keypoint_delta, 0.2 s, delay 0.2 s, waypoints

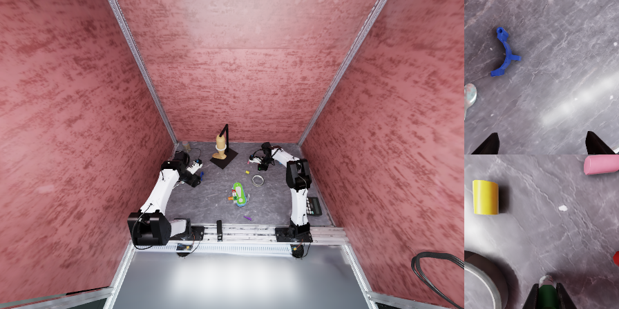R 222 838 561, -25 97 7, 39 3 92, 15. L -221 706 388, 19 95 26, 85 -2 -53, 74. Camera 873, 1 77 64, 100 -1 0

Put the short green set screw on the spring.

R467455454504501519492500491 L500500500504500498496500503
